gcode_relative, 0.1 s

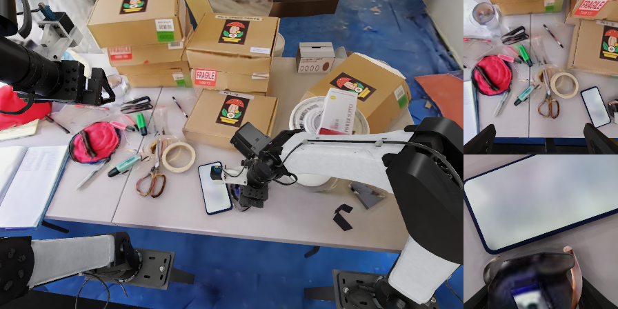R 218 31 19, -2 33 -94, 100 2 -2, 78. L 274 348 313, 48 1 -88, 1 -100 -1, 95. Camera -26 11 621, 51 10 -85, 10 -99 -5

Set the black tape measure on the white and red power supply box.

T1 G91 G1 X0.3 Y0.3 Z0.0 A0.0 B0.0 C0.0 S66.8
